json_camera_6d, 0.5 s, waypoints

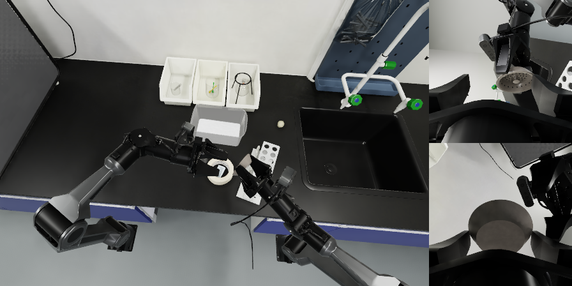R 93 63 670, -66 -74 13, -48 28 -83, 80. L 13 59 626, 97 21 11, -21 56 80, 85. Camera 922, 2 -50 -87
{"right": {"position": [0.093, 0.063, 0.670], "rotation": [-0.581, 0.610, 0.539, -0.482, 0.275, -0.832], "gripper": 0.080}, "left": {"position": [0.013, 0.059, 0.626], "rotation": [-0.105, 0.800, -0.591, -0.206, 0.564, 0.800], "gripper": 0.085}}

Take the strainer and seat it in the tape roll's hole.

{"right": {"position": [0.093, 0.052, 0.645], "rotation": [-0.615, 0.546, 0.569, -0.459, 0.340, -0.821], "gripper": 0.075}, "left": {"position": [0.013, 0.059, 0.626], "rotation": [-0.105, 0.800, -0.591, -0.206, 0.564, 0.800], "gripper": 0.086}}
